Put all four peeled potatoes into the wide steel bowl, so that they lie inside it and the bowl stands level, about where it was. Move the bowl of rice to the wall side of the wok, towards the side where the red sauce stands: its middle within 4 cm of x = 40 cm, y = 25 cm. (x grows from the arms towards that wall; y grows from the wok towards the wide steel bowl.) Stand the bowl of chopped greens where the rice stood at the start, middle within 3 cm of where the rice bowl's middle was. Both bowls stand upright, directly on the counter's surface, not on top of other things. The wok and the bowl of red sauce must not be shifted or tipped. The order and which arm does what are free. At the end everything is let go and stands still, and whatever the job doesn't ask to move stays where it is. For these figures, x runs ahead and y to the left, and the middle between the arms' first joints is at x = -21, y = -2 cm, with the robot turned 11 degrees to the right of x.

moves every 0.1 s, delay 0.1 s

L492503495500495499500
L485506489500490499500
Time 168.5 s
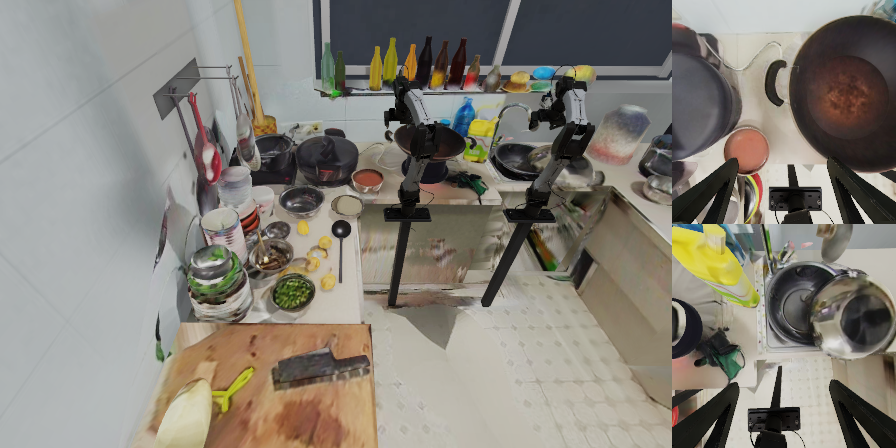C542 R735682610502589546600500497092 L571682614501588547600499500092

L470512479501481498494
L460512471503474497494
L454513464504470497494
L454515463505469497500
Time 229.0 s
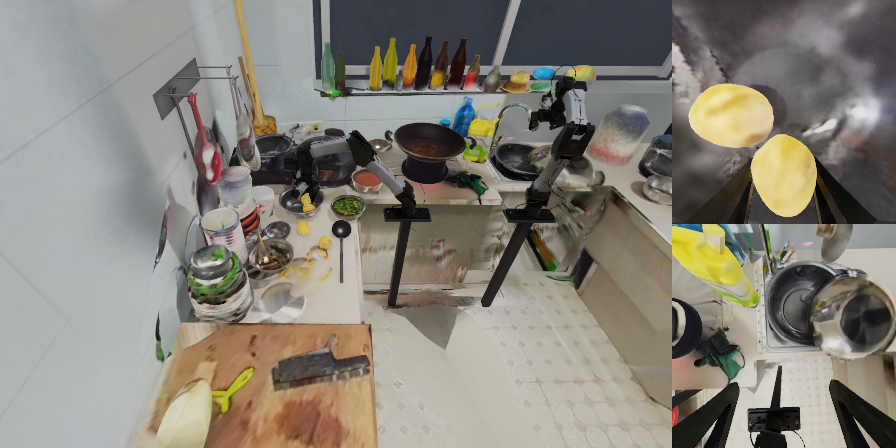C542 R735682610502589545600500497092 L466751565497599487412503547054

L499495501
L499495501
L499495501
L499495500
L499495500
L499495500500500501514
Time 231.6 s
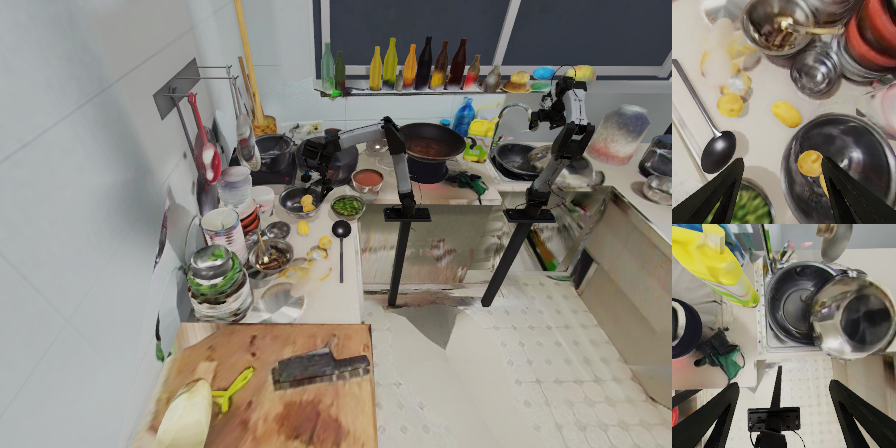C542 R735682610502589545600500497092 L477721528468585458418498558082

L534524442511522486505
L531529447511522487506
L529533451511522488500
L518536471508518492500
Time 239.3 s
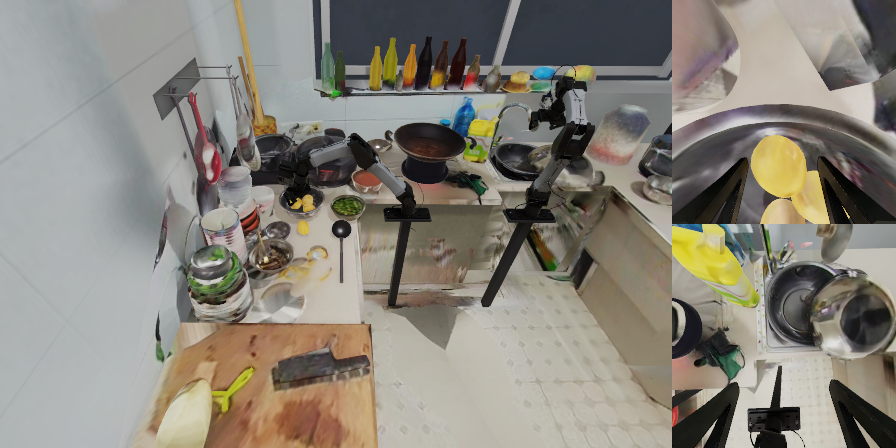C542 R735682610502589545600500497092 L451749563475595520557498582072

L500489499
L499478499
L498456496502501504500
L494438493505502510500
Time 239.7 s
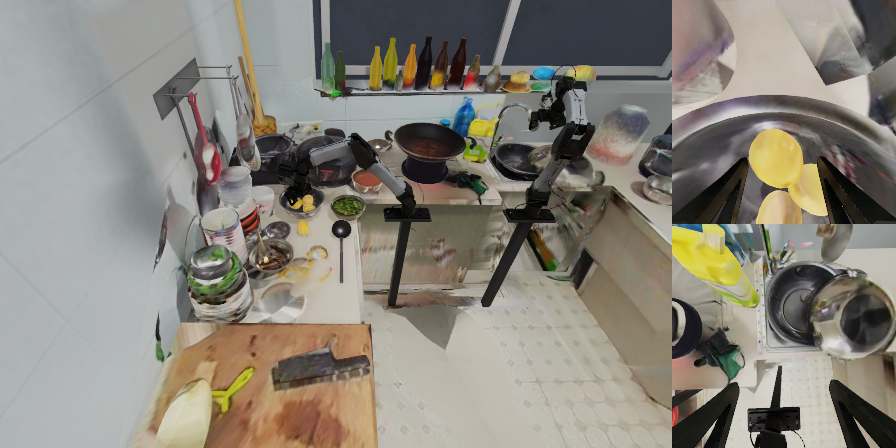C542 R735682610502589545600500497092 L452748563478596519558497582072

L502434473507508513500
L507427452510514517500
L514444432510519516500
L523470427509524513500
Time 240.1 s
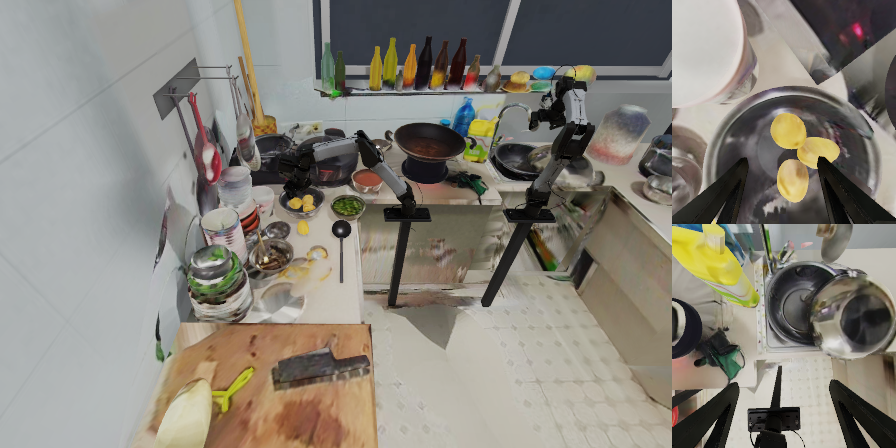C542 R735682610502589545600500497092 L453733553471591528563496577072

L527494431508529509506
L528503435507532509506
L519512438503532509505
L514521440499531508500
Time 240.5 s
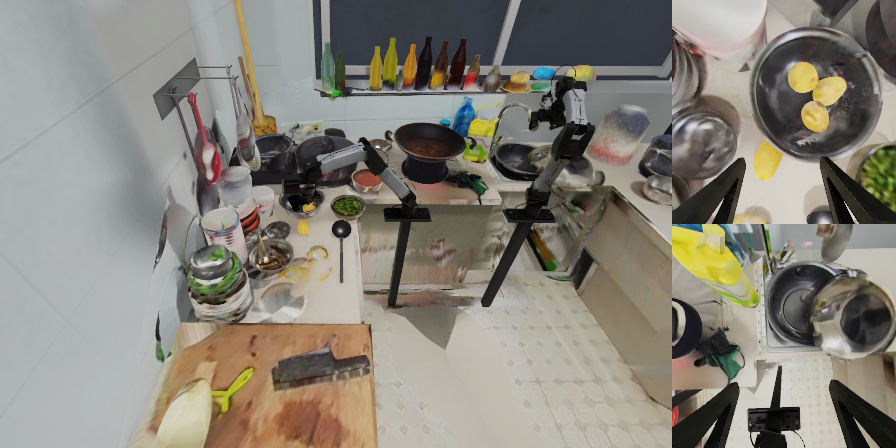C542 R735682610502589545600500497092 L464730527476587543578491562078

L506523462493524505500
L501522481489517503500
L499511493491510502500
L499505498494505500500
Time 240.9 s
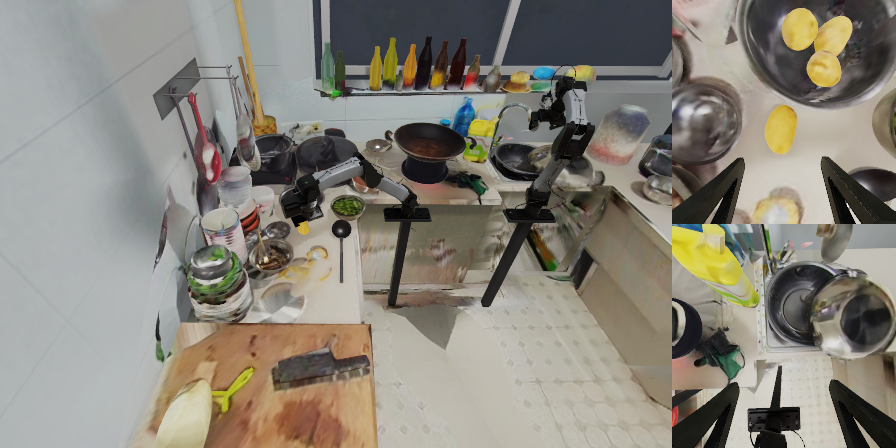C542 R735682610502589545600500497092 L467737514483588544589495545079

L500504498496503499500
L500503498497501499500
L500502499
L500502500
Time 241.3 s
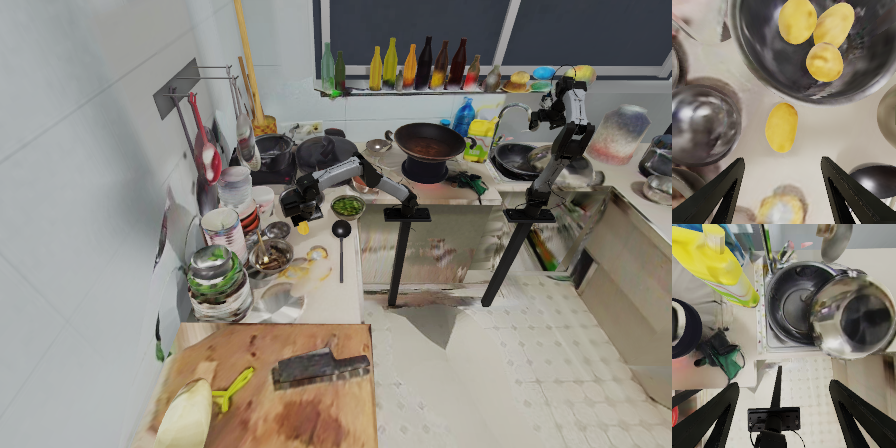C542 R735682610502589545600500497092 L467738514484589542591497542079

hold
hold
hold
hold
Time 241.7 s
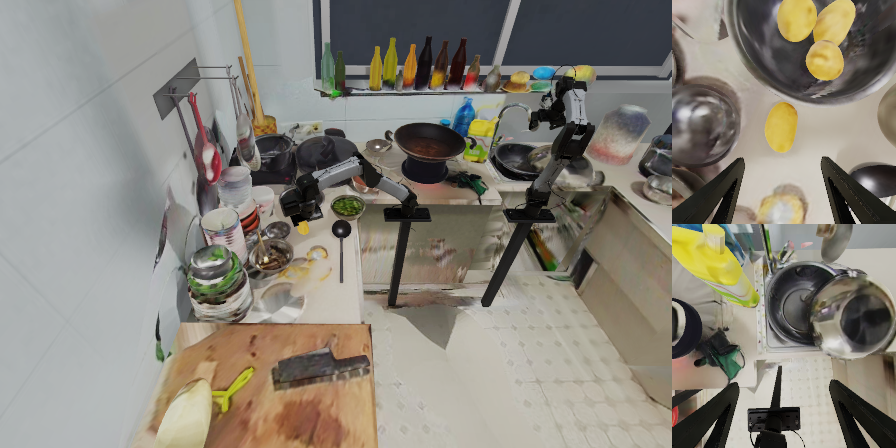C542 R735682610502589545600500497092 L467738514484590540591497542079

hold
L498507503
L497514506
L499523512
L501528515502500497500
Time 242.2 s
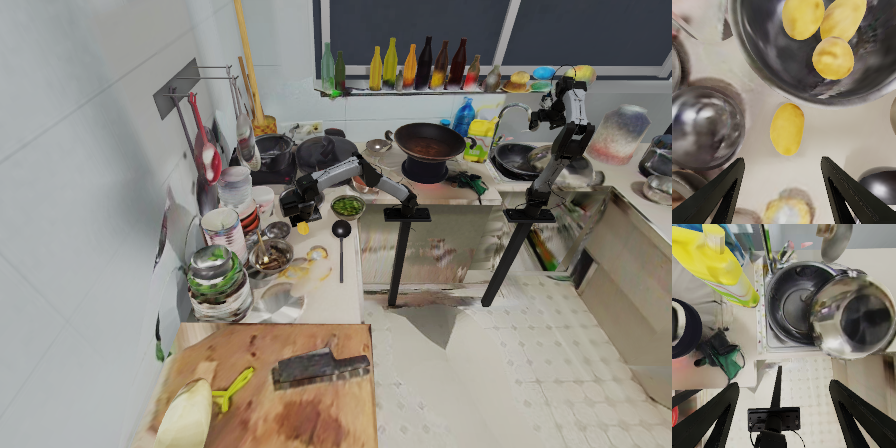C542 R735682610502589545600500497092 L465741514482590539591500541079

L501527516502499497500
L500526515502498498500
L501523514502498497500
L502519512502498497500
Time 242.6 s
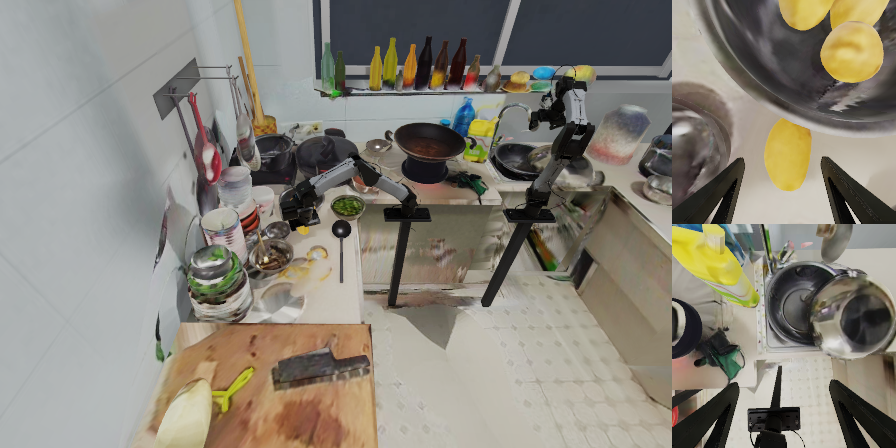C542 R735682610502589545600500497092 L463750519483590539592500540079

L503512508502498497500
L505509505502498497500
L505506503502498497500
L505505502502498497500
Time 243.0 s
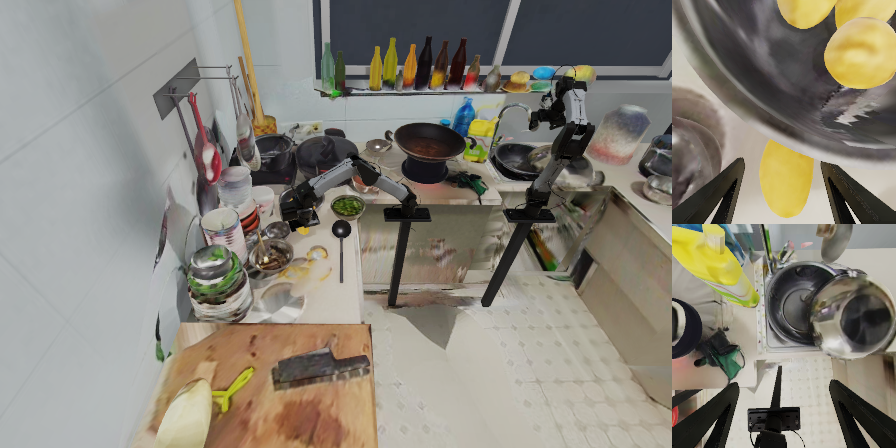C542 R735682610502589545600500497092 L463753521483590540592500540079

L505505502502498497500
L505505502502498497500
L505505502501498498500
L503503502
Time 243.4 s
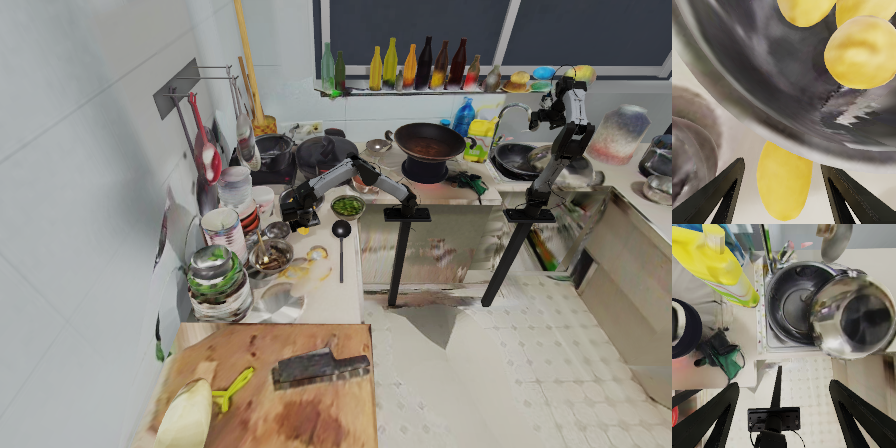C542 R735682610502589545600500497092 L463753521484590540591498541079

hold
L499496500
L498496500
L498496500
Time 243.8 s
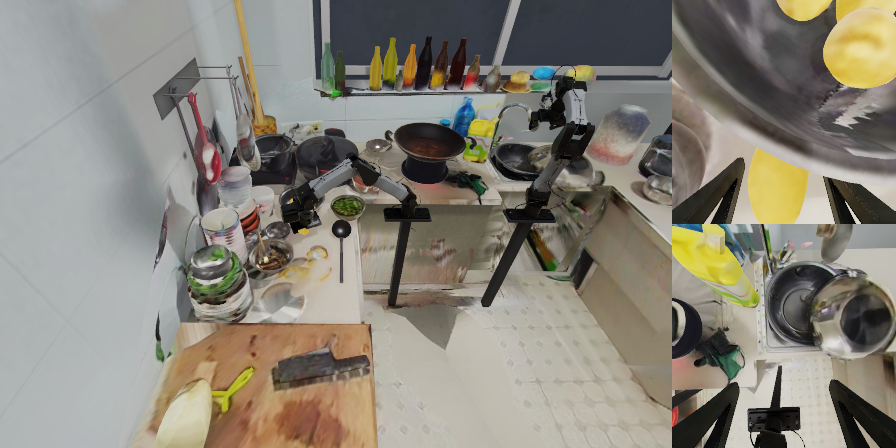C542 R735682610502589545600500497092 L464755521485590540591497542079

L499496500
L499496500
L499496500
L499496500
L499496500
L499496500500501501460
L499496500500501500460
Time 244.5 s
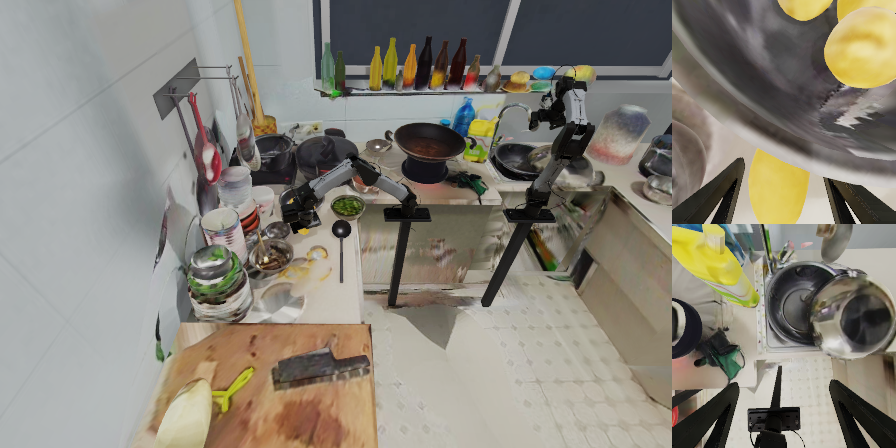C542 R735682610502589545600500497092 L464755521485590540591497542069

L499496500500500500460
L497496499500500501460
L497496499500500501460
L497496499500500501460
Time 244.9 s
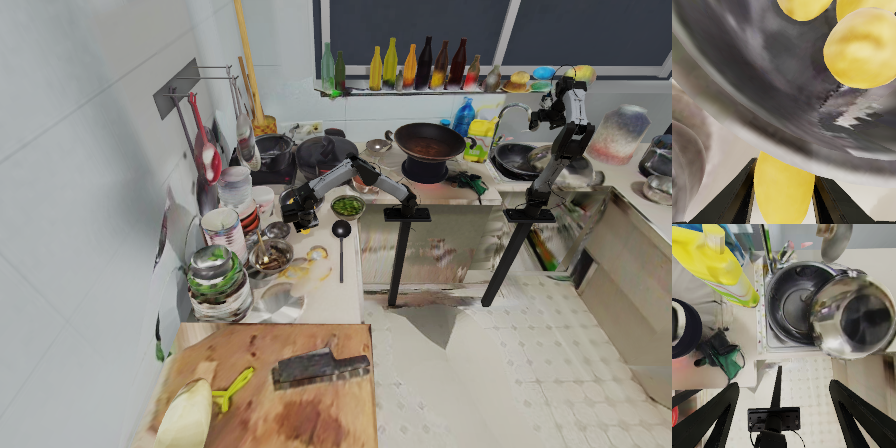C542 R735682610502589545600500497092 L464755521485590540591497542052

L499489493501500502490
L500483486502500502490
L499463488511500506490
L497446490520500511490
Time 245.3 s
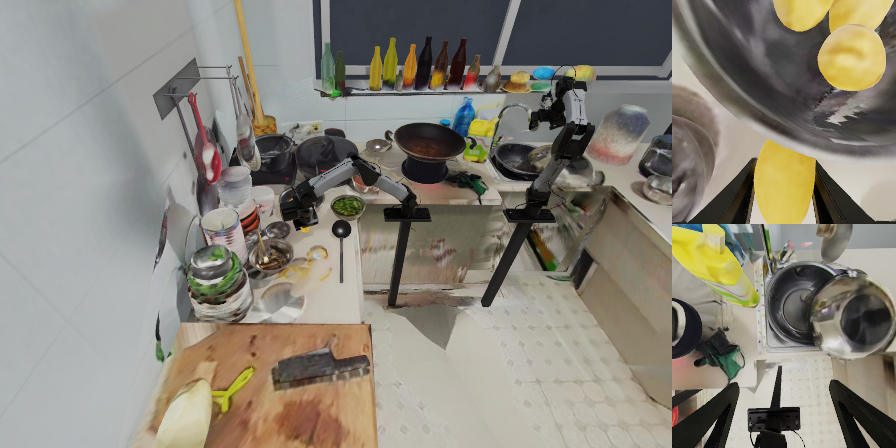C542 R735682610502589545600500497092 L464750521485590541591496541052

L494446498522491514490
L490454506521482515490
L494466517517474509490
L497466523514467504490
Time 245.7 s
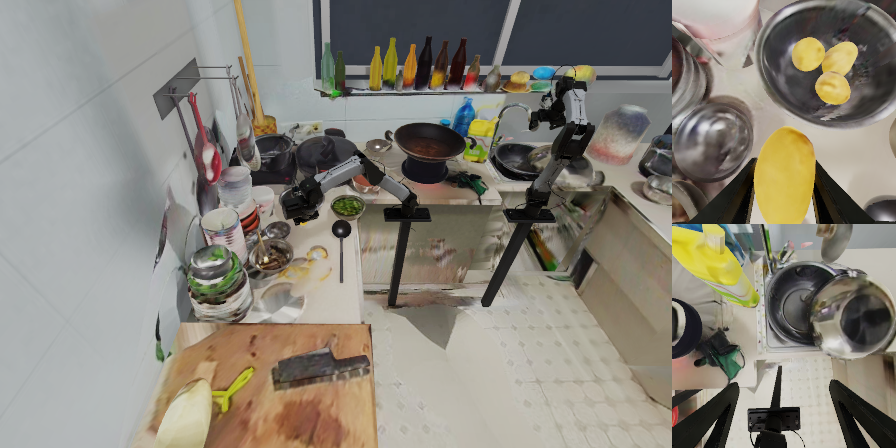C542 R735682610502589545600500497092 L462736518467579552586503550052

L499473524512463499490
L501483527511462494490
L503495523510460491490
L503503516508458489490
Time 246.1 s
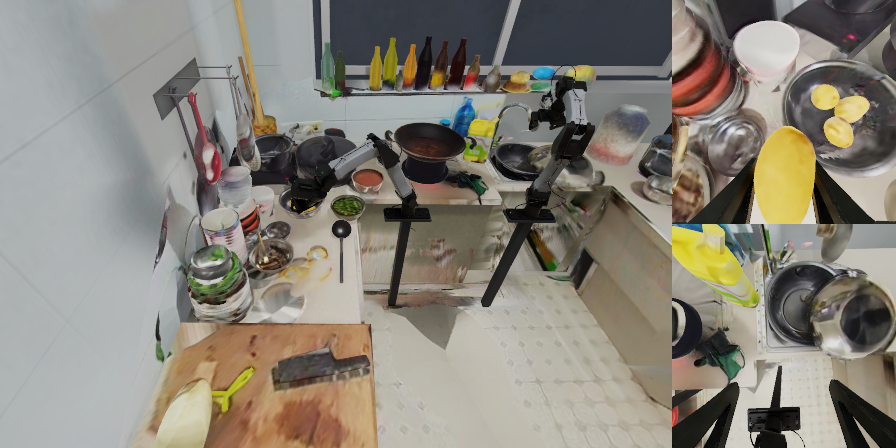C542 R735682610502589545600500497092 L458726526444571542566507575052

L502505510506456489490
L501505507504455490490
L500505505502454491490
L500505502501454492490
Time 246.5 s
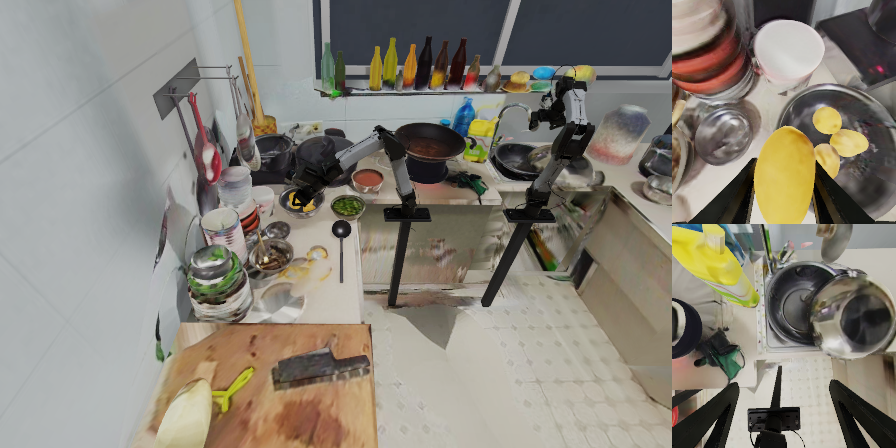C542 R735682610502589545600500497092 L457725534438575523535499594052

L499505499500453493490
L499505497499453494490
L498504497499453495490
L493501496498453496490
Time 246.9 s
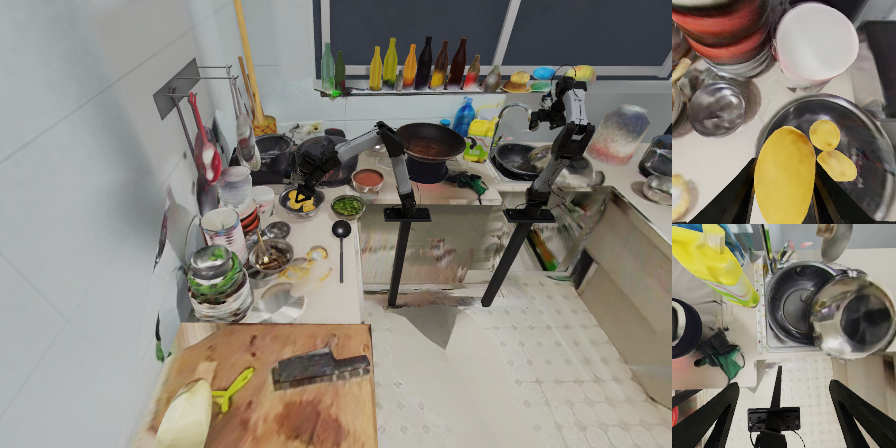C542 R735682610502589545600500497092 L457727540441581500497497600052

L490505496499453496490
L491513496499453495490
L491518497500453495490
L490519498501454496490
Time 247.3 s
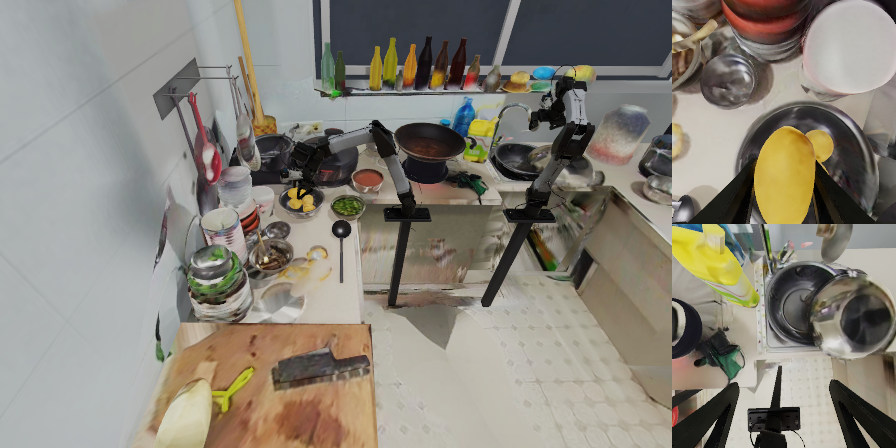C542 R735682610502589545600500497092 L456728545454587480459500591052

L490526499503457495490
L490533500506459495490
L492542498507469495490
L494547497508478495490
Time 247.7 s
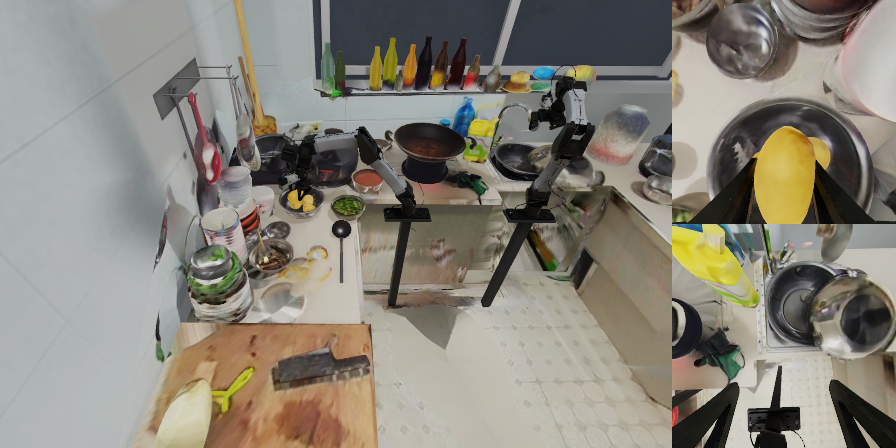C542 R735682610502589545600500497092 L454735548474592471428502569052

L498543496505487495490
L499538495503492497490
L499526492500495499490
L502519490498496498490
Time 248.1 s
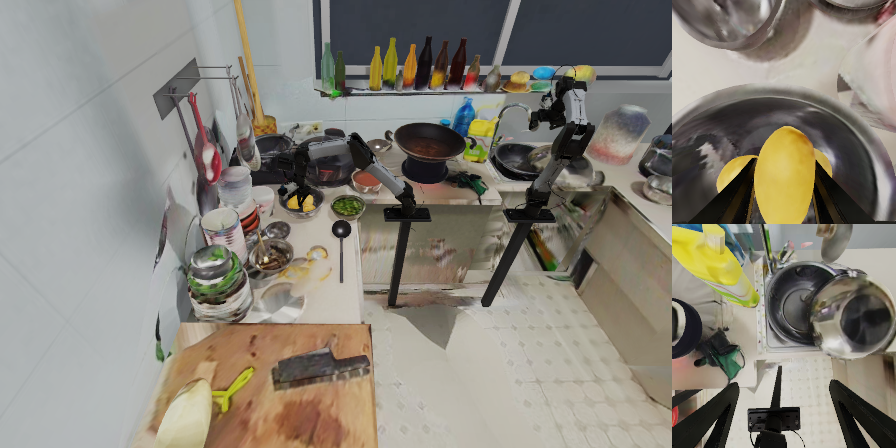C542 R735682610502589545600500497092 L452744550479595475421499561052

L506518488497496496490
L505516488497497496490
L505516488497497496490
L505516488497497496490
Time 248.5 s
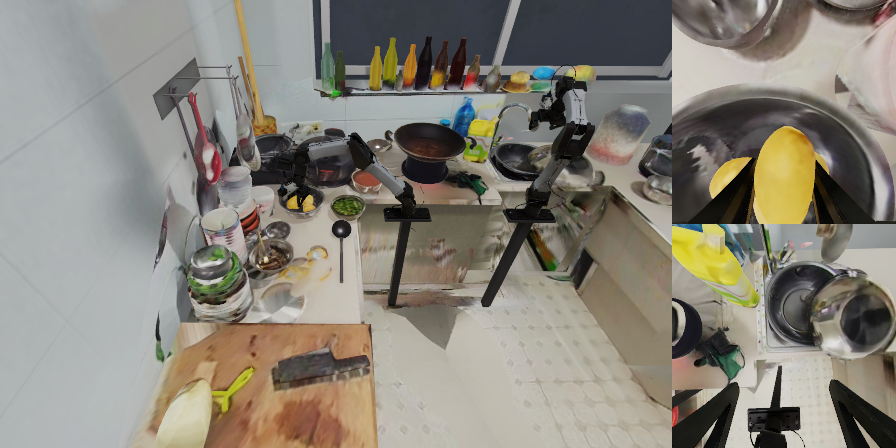C542 R735682610502589545600500497092 L452745550479595475420498560052

L505515489497497496490
L505513491497498497490
L503507494497499498490
L501502497
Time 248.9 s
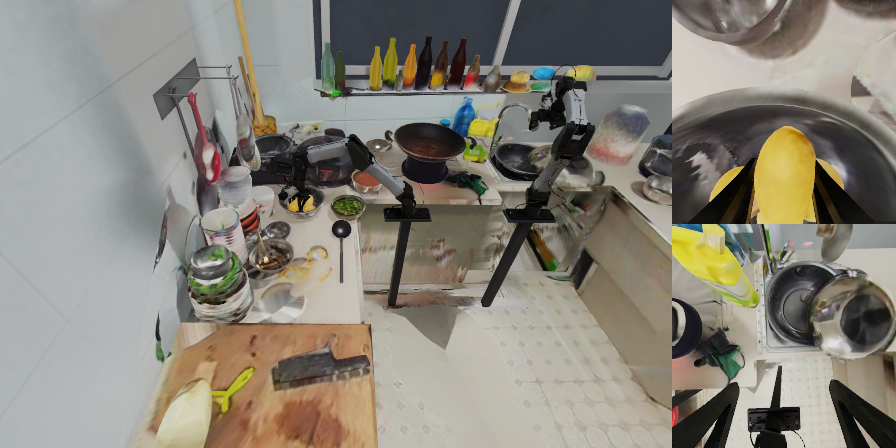C542 R735682610502589545600500497092 L453749548483595474419501558052

hold
hold
L499498500
L499498501
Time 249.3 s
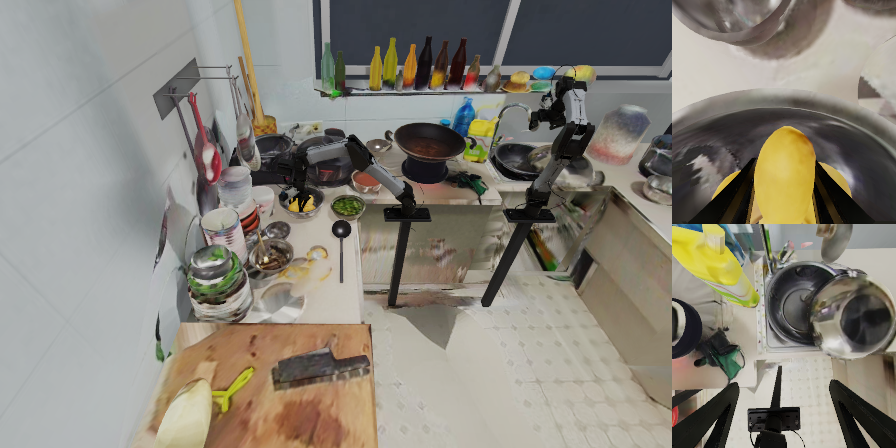C542 R735682610502589545600500497092 L454749547483595472419503558052

L499498501
L499498501
L499498501
L499498501
L499498501
L499498501
L499498501501500501514
L499498501501500501514
L499498501501500501512
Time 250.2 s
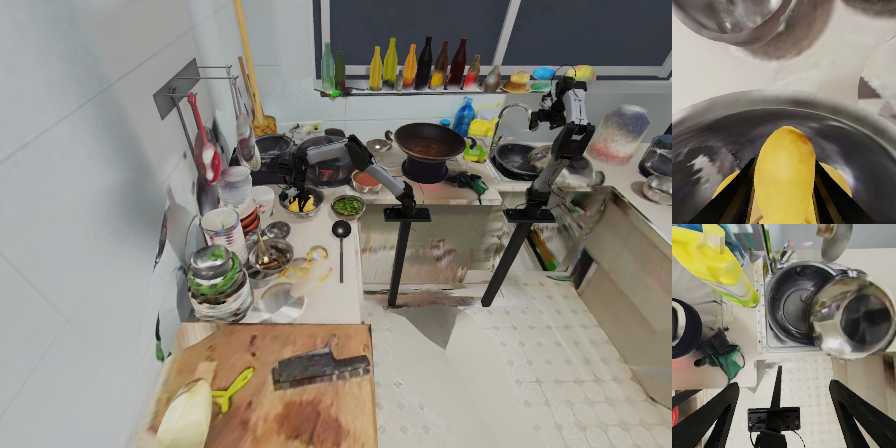C542 R735682610502589545600500497092 L454749547483595472419503558058

hold
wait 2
L500489501
L500480501
L499460500495501505500
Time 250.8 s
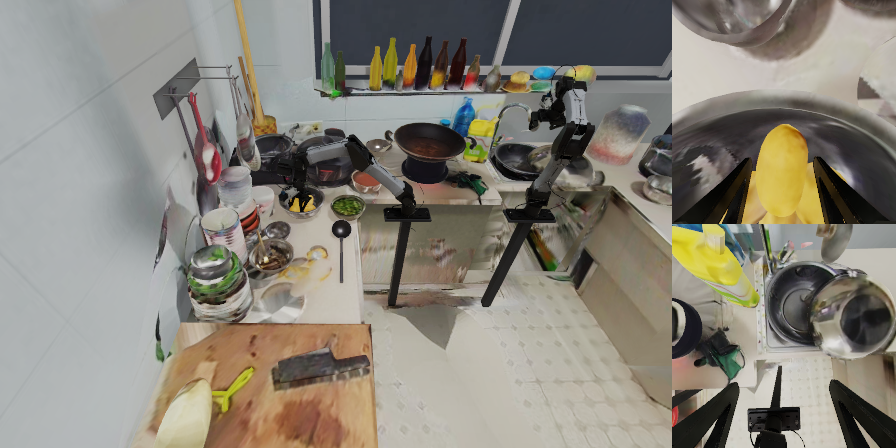C542 R735682610502589545600500497092 L454749547484595472419503558064

L497445500489501511500
L509431498487507512500
L521417500488514512500
L536424500494523506500
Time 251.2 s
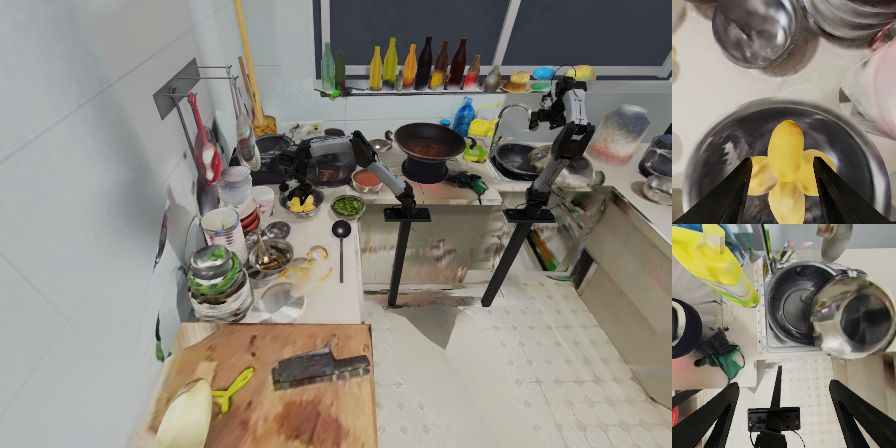C542 R735682610502589545600500497092 L455736547477591466420502560064

L545439498499529500500
L549459500502532493500
L548471503505534490500
L539481503505529489500
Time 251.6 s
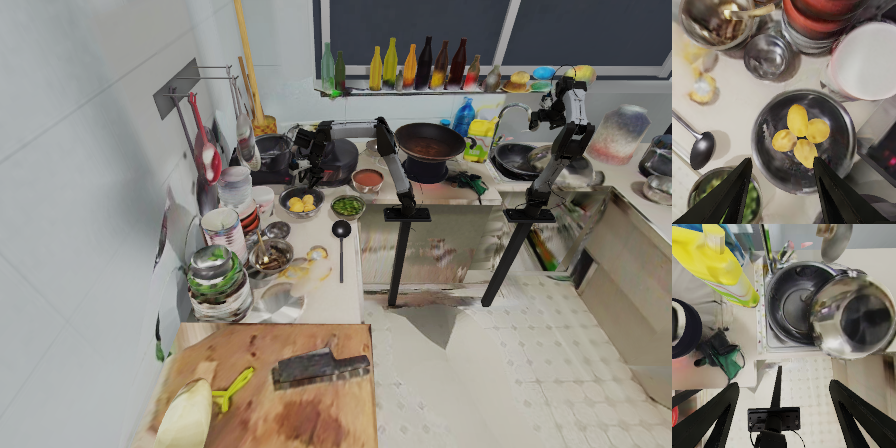C542 R735682610502589545600500497092 L468715547465590472437500578064

L531486504505525491500
L518493506504517495500
L511499505503511496500
L508501504502507497500
